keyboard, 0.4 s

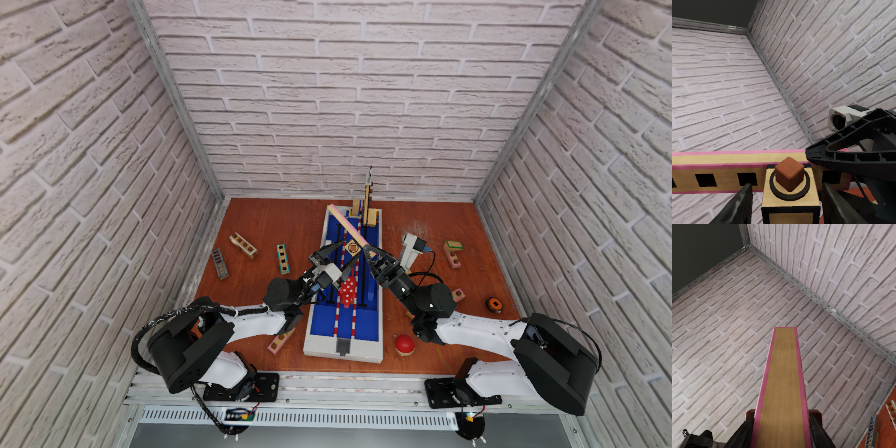R 80 545 367, -68 -47 57, 6 74 67, 31. L 40 544 365, 74 -51 44, 67 48 -57, 47. Camera 890, 1 78 63, 100 -1 0

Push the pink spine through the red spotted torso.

R> d23 r12 w19 e4 x31 L> a14 f9 s9 k2 q1 z24
